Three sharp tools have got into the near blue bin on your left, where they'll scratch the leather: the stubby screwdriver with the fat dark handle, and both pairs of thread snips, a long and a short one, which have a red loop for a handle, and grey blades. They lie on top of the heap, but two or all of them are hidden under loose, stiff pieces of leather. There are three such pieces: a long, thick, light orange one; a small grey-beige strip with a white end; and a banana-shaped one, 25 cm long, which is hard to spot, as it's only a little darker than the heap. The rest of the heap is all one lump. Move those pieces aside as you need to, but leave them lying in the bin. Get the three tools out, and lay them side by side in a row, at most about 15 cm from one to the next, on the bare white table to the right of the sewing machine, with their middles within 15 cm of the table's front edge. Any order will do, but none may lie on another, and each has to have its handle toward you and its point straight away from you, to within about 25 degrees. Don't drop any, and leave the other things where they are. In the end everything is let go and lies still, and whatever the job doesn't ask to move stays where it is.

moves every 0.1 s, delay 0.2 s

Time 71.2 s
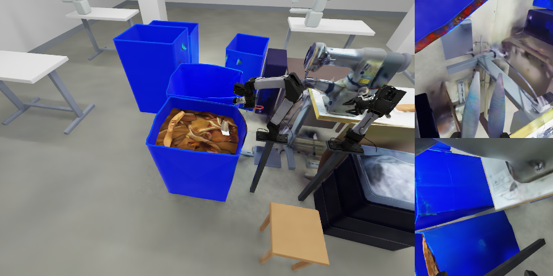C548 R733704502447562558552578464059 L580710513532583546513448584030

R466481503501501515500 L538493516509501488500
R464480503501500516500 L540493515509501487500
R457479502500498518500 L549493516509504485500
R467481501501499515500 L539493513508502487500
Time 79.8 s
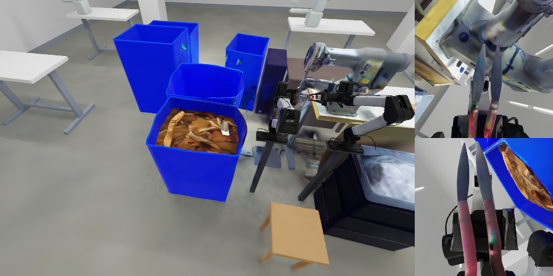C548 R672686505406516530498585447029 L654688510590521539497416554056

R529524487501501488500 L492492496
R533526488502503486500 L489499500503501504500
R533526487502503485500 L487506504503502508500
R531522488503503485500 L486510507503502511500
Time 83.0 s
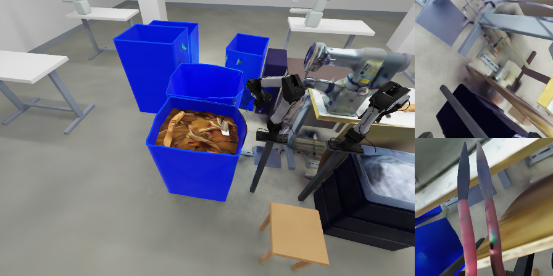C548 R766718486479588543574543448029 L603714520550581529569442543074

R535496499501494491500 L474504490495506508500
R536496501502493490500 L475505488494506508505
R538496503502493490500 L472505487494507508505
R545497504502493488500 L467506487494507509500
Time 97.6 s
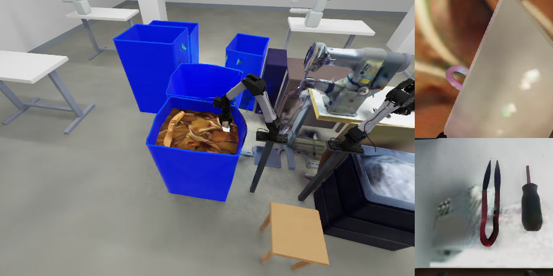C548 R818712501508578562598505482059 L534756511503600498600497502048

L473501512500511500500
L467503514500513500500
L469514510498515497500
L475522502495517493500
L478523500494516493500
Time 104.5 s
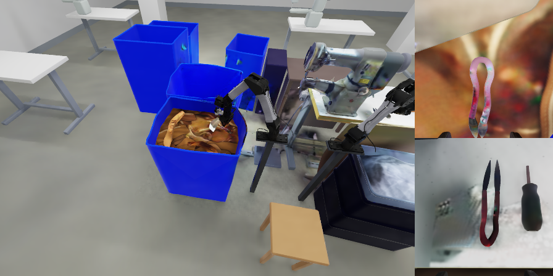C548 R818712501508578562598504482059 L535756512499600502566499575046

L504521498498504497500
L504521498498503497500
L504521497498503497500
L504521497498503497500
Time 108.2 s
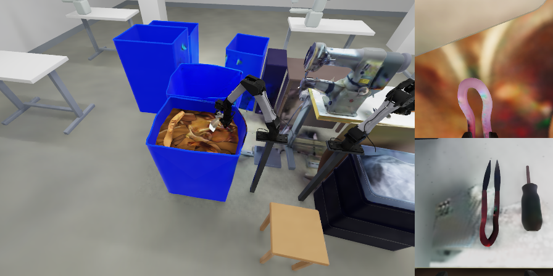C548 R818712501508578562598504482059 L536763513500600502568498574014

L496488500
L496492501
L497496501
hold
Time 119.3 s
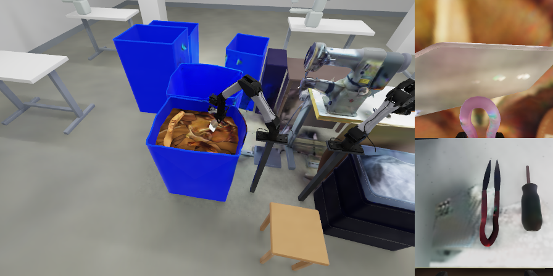C548 R817712501507579561598505481059 L524757523497600504557498582022

R473487490497504506500 L515463492501503499500
R471487489497504507500 L521466492501505497500
R466488487496505509500 L527463490501507496500
R472490489496504508500 L522470492501506496500
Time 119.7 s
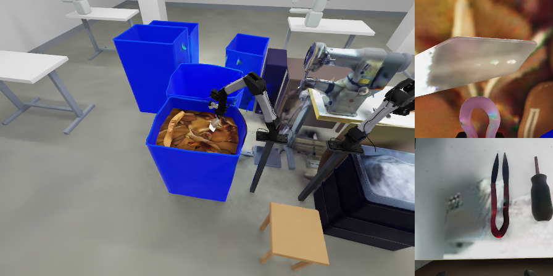C548 R813710499505580560597510479059 L525745522494600507558498581022

R471491490496505508500 L524469495504508497500
R468492490496505509500 L530470495505511496500
R462492490496505510500 L536466495506513496500
R469492493496504508500 L527473498505511497500
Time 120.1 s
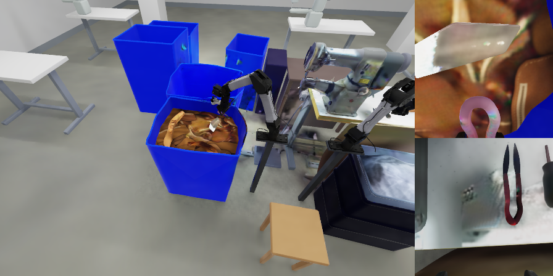C548 R807708496503581558595515474059 L530735520495599511563495578022

R467491494496503508500 L529474500507513498500
R463492494496504509500 L535477500508515497500
R461493493496504510500 L539476500509516496500
R457491493496505511500 L540471503511517498500
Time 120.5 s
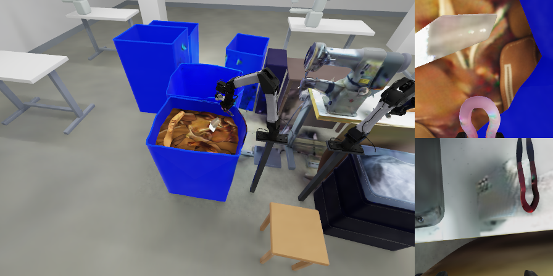C548 R799706495499583556593521471059 L538725519496598519571490569022

R456491494495505512500 L542471505513519499500
R459494494495505511500 L540479503511517498500
R456494495495505512500 L541480504512518498500
R454494494495505513500 L543481506513519498500
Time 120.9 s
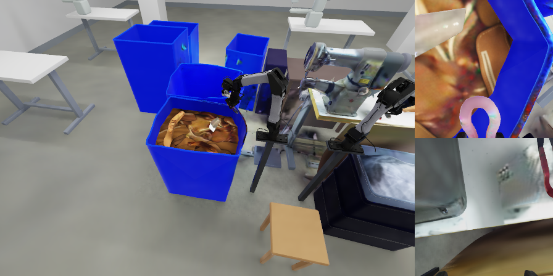C548 R791704495495583555591527468059 L547716519497596529580485558022

R459495494495505512500 L538485505511516498500
R457494495495505512500 L541483507513517499500
R454494495494506513500 L543483507515519499500
R459496495495505511500 L537488506512516499500
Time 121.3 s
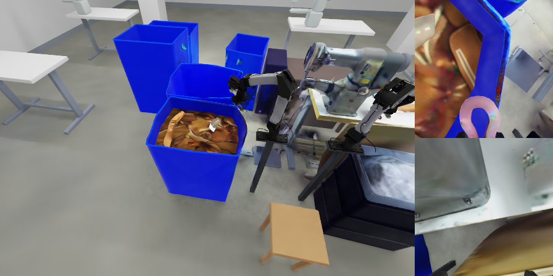C548 R782702495489584553587534464059 L557711520501592538587480544022

R457495494495505512500 L538486509515517500500
R454496494494506513500 L542486510516519500500
R461497495495505512500 L535490508513516499500
R458496495494505513500 L534487511516517501500
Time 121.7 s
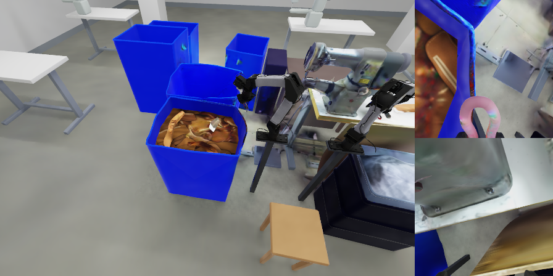C548 R770700495483584551582541460059 L570707520508587549593476526022

R455495495494506514500 L537487512518518501500
R446494496493506516500 L545488512520521501500
R443493496493507516500 L547484514522522501500
R444492496493508517500 L545484515523523502500
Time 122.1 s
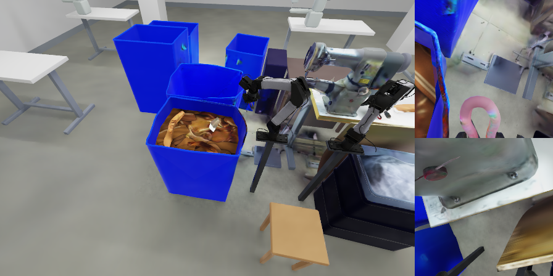C548 R759698496476584548576547455059 L581705521516580558596475508022

R444493496492509518500 L545485514523523501500
R445492496492509519500 L545485513523523501500
R445491496492509520500 L544484513524523501500
R445490495492509520500 L544484511524524501500
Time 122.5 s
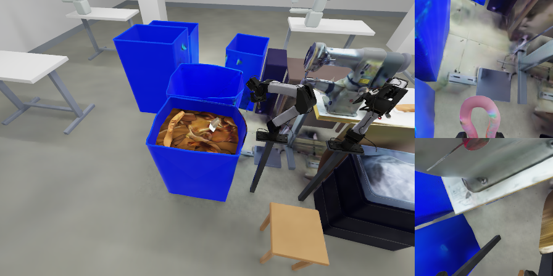C548 R745696498468584545568553449059 L595702523528570566596477484022

R445490495491509521500 L544484510524524501500
R446489495491508521500 L544484508524524501500
R447488495490508521500 L544483507524524501500
R449487495490508520500 L544482504523524501500
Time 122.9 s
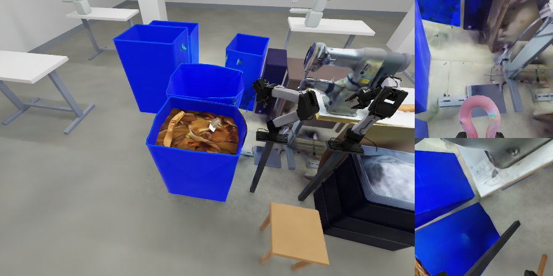C548 R733694499459581542558559444059 L606701524540559570591481463022

R450485494490508520500 L543482503523524501500
R452483495490508519500 L543482501523524500500
R453481495489507519500 L543483499522524500500
R455479497489506518500 L542482497522525500500
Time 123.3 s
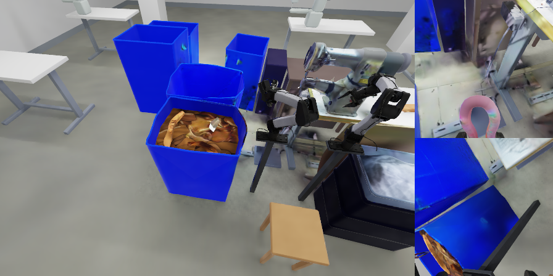C548 R719691500448577537546562436059 L619699523555548568581490442022

R457475499490506518500 L542480495523525500500
R458471501491506517500 L542480492523524500500
R458471502491505517500 L542480490523524500500
R459471502490504517500 L541478489523524500500
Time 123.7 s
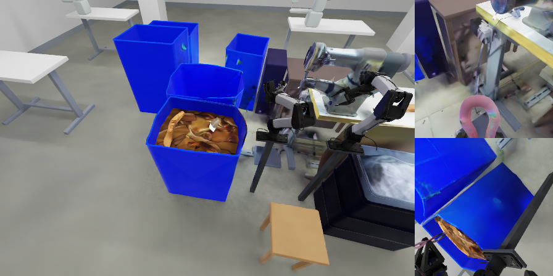C548 R706687499438572531535560428059 L632697521570538560565501424022

R460471504490504517500 L540478488523523499500
R460470506490503517500 L540477486524523499500
R460470506489502516500 L540476484524523499500
R462470506490502516500 L537474484523521498500
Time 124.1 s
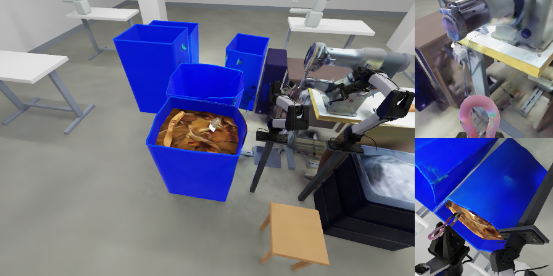C548 R694681500429566525526557422059 L644693517583529548546515412022

R466472505491502514500 L532476485522518498500
R472475504492501513500 L527479487519515498500
R481480503495501509500 L517485492515510498500
R484482503496501508500 L514487494513507498500
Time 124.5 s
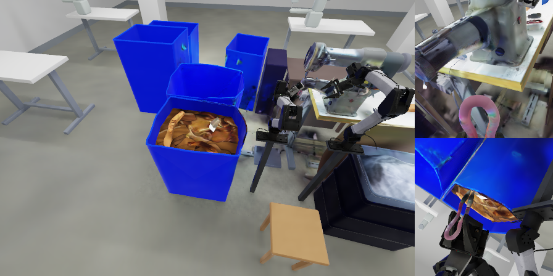C548 R684675501422560519519552416059 L655687512591522535528529409022

R484484501497500507500 L512489496512506498500
R483483501497499507500 L513490495511507499500
R485484502498499507500 L511491497510505499500
R487485502498499507500 L510491498509504499500
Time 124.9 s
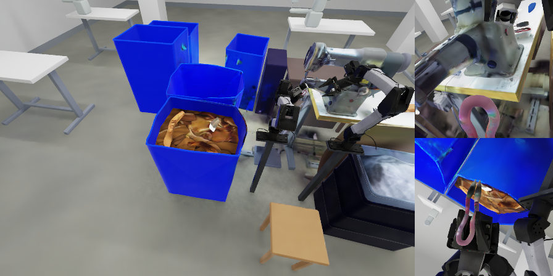C548 R680673502420557517516548414059 L659684510594518529522536409022

R488486501499499506500 L509490498509504499500
R487486501499498506500 L508491500509503499500
R487485500499498506500 L508490500510503499500
R489486500500499505500 L507490501509502499500
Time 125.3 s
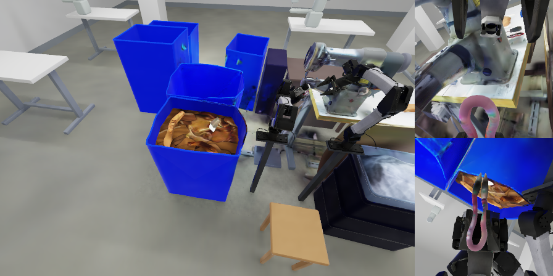C548 R678671502418555516515546413059 L662683508595516525517540410022

R492488500500499504500 L505492503507501499500
R494490500501499504500 L503492505506499499500
R494490500501499504500 L502492506506499499500
R495491499501499503500 L502492505506499499500
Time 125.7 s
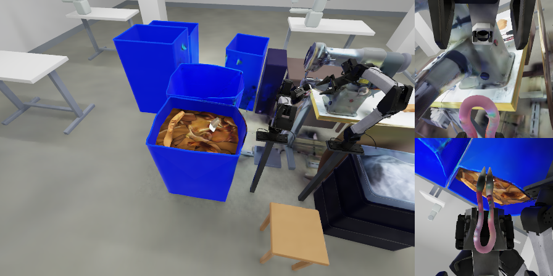C548 R677670503417554515514546412059 L663683507596516523515542411022

R495491499501498503500 L502492505506499498500
R496492499501498503500 L502493504505499499500
R497494499 L501495503504500499500
R498498499 L500497502
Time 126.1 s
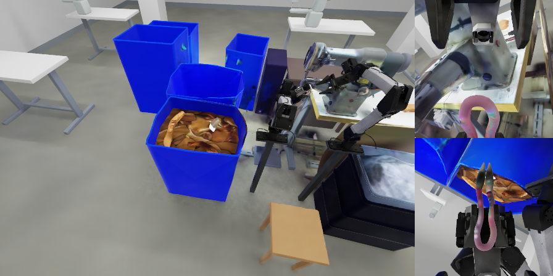C548 R676668503416552515513547413059 L663682507596514524515545412022

L500498501
hold
hold
hold
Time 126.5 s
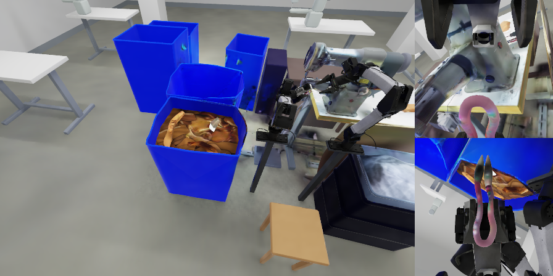C548 R675668503415551514513547413059 L664681508596513524515547413022

R491507502
R483512504
R483515505
R487520506499503498500
R491521508499504497500
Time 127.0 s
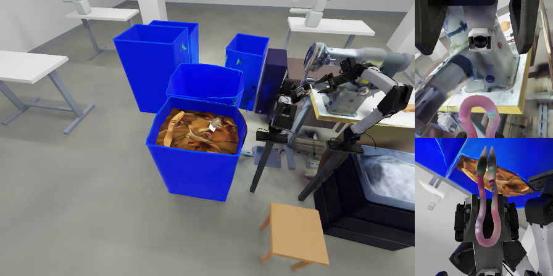C548 R669668503414549512515548414059 L664681508596513524515547413022

R491521508499504496500
R493519508499504496500
R495519508499504496500
R498520507499504496500
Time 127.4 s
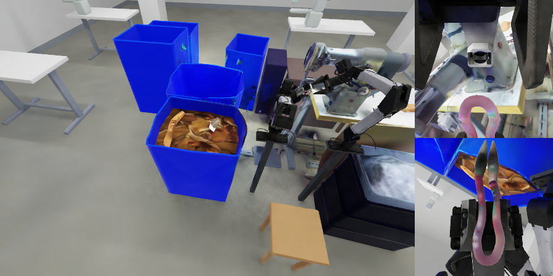C548 R666670503413548512515548414059 L664681508596513524515547413022

R498520507499504496500
R497520506499504496500
R497520506499504496500
R500518505499504496495
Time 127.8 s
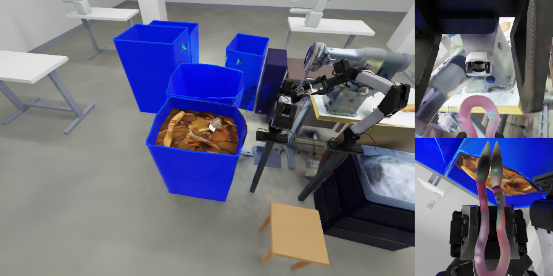C548 R663671504413548512515548414059 L664681508596513524515547413022

R503517505499504496495
R504516505499504495490
R504516504498503495490
R504516503498503495490
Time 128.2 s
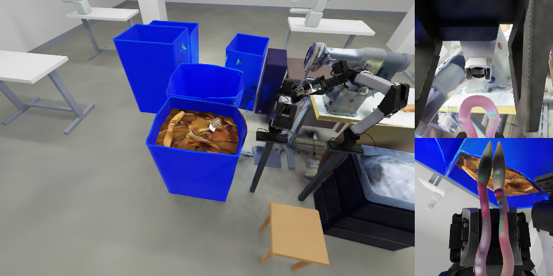C548 R662672505413548513514549414051 L664681508596513524515547413022

R504515503499503496490
R504513501499503496490
R503508501499502497490
R502501501501501499490
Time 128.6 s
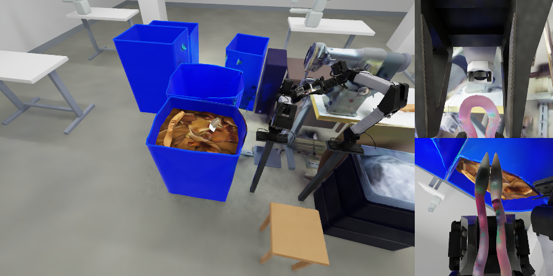C548 R663676505415551514514546413036 L664681508596513524515547413022

R500499500501500500490
R500498499501500500490
R500498499500500501490
R500498499500500501490
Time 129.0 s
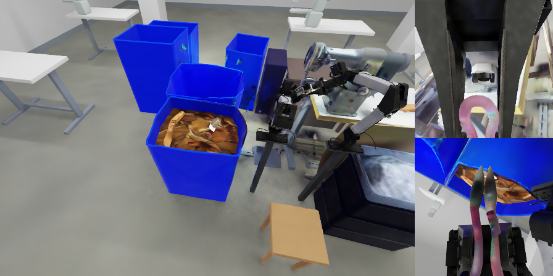C548 R663676505416552514514546412024 L664681508596513524516547413022

R500498499501500501495
R500498499500500501495
R500498499501500501495
R500498499501500501505
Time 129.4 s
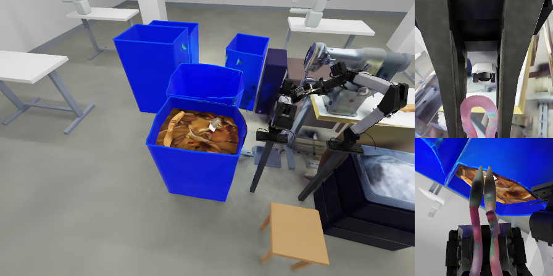C548 R663677505416552514514546412023 L664681508596514524515547413022

R500498499
R500497500
R500497500
R500497500
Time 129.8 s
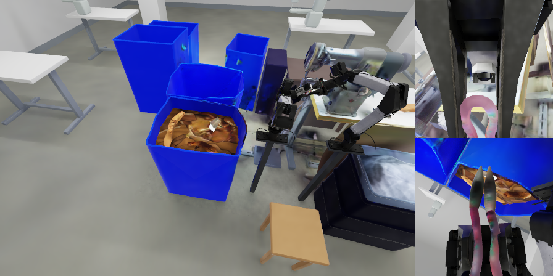C548 R663677505416552515513547412023 L664681508596514524515547413022

R500498500
R500498499
R500498500
R500498500
R500498500
R500498500
R500498500
R500498500
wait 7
L500501500499499500528
L500501500500499500528
L500501501500499500517
L499502502
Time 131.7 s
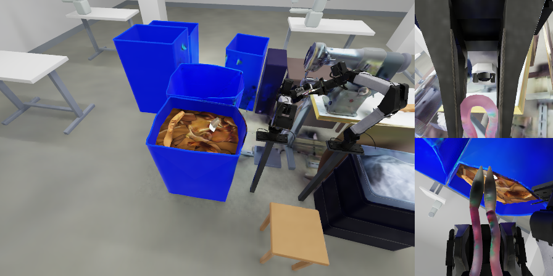C548 R663676505415551515513547413023 L664681508596513524515546413049

L499502501
hold
R515502499500500498500 L498502500
R530503498501500496500 L495502500
R542504496502500494500 L493502499
R544510489504499491500 L492502498
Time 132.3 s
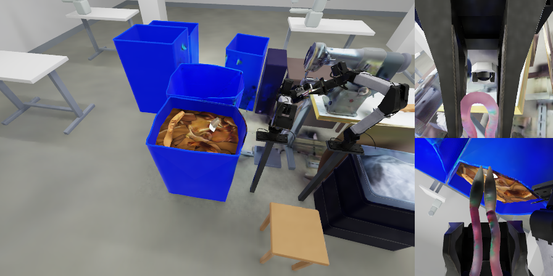C548 R666676506416551516513547413023 L664681508596513524515546413049

R541515481505497489500 L491502496
R539522477506496487500 L491503493
R528523479502496489500 L494504492499503501500
R530531480501497487500 L497504491499504501500
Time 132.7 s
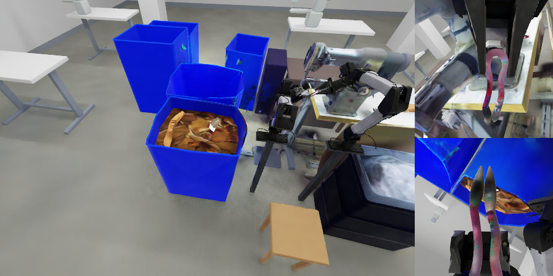C548 R680676505420555523514554417023 L661680509595513527519546413049

R534534482501498485500 L499504492499504501500
R542538483502500482500 L499504493500503501500
R532531484501499485500 L499503494
R532531484501498484500 L499503494
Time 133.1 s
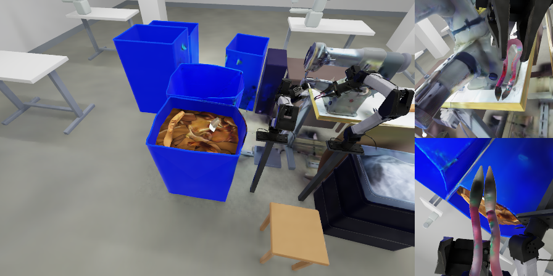C548 R689682502425561526519558421023 L661681508596513526518546413049

R536532484501497484500 L499503495
R544535484502498482500 L499502497
R533529484499497485500 L500502498
R532528482499496485500
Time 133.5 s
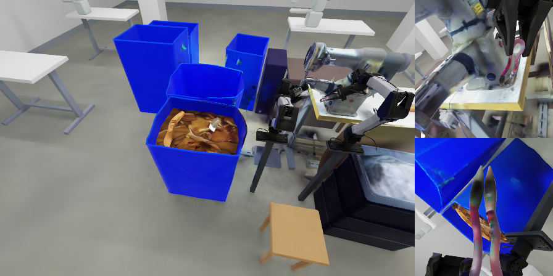C548 R700687502433567532525561425023 L660681507596513525516546413049

R535528482500495484500
R543531481500497483500
R531527481498496486500
R530525480498494486500
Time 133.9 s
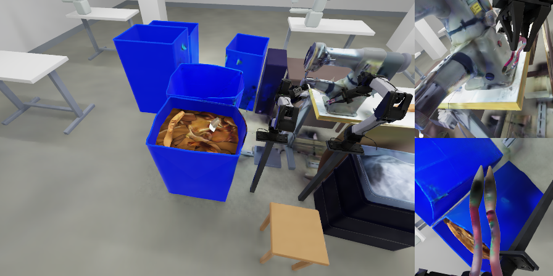C548 R712692501443573537533562429023 L660681507596514524515546413049

R533525480498494486500
R542528479498495484500
R530525480496495488500
R528524479495493488500
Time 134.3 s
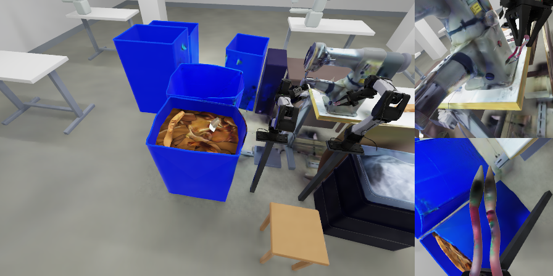C548 R722695499451577541540562433023 L660681507596514524515546413049

R531525479495492488500
R540527478495493487500
R528526480493493490500
R526525480493492491500
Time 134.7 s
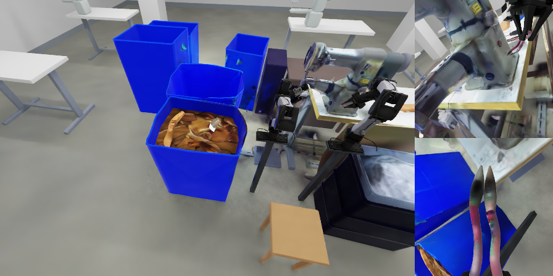C548 R733698498461581545550559436023 L660681507596514524515546413049

R530525481494491490500
R539526480495492489500
R528523482494493491500
R528521485496492490500
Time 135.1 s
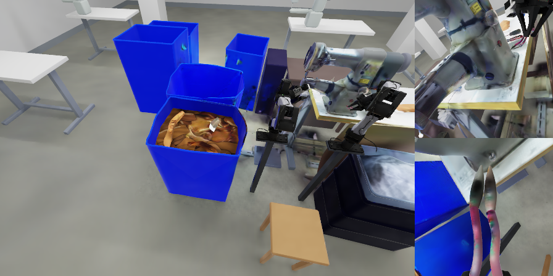C548 R745702494469584544558554439023 L660681507596514524515546413049

R532521486497491489500
R541523485497492488500
R531520487496493491500
R531518489496491490500
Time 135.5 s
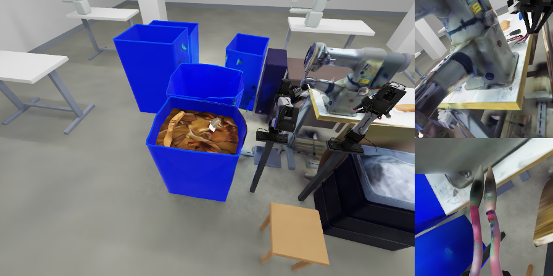C548 R754705492475586545565549442023 L660681507596514524515546413049

R534517491497491489500
R544519490498492487500
R535514492498493490500
R537512496498492488500
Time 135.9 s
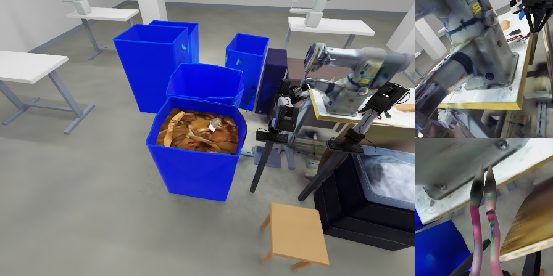C548 R765709491482587545573543447023 L660681507596514524515546413049

R539512498499491487500
R547515498499491486500
R536514497498493489500
R536513501498493489500
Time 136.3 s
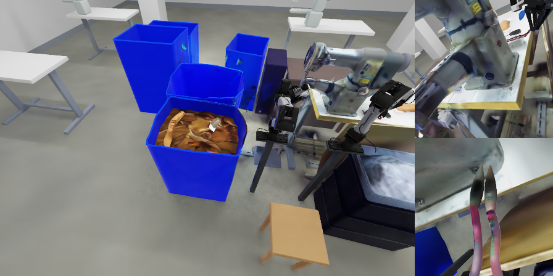C548 R774711491488587547580537452023 L660681507596514524515546413049

R538513505499492487500
R546516507500491486500
R536514503499494489500
R535514509500493489500
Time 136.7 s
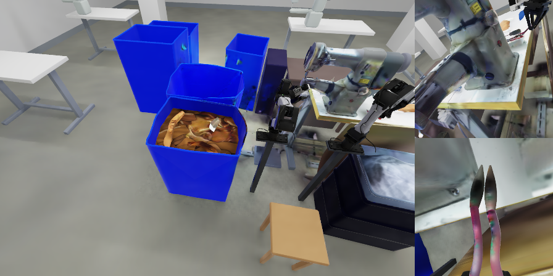C548 R784714494495587549586529459023 L660681507596514524515546413049

R535513515501492488500
R541515521502491486500
R537516528503490486500
R534515534505490487500
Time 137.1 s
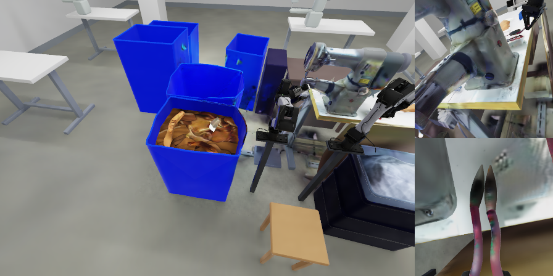C548 R795716498501585552591520465023 L660681507596514524515546413049

R531513540506489487500
R521510531505491490500
R516514531504493492500
R514520534504494494500
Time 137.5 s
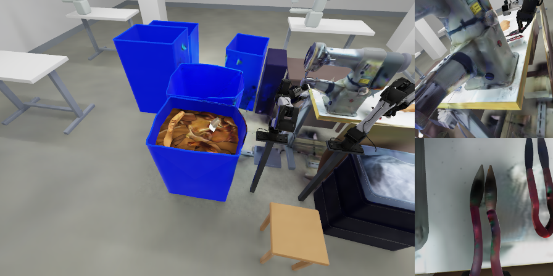C548 R803720507507582557596510473023 L660681507596514524515546413049

R514527541504493494500
R511523531503495496500
R508522518502497498500
R507521509
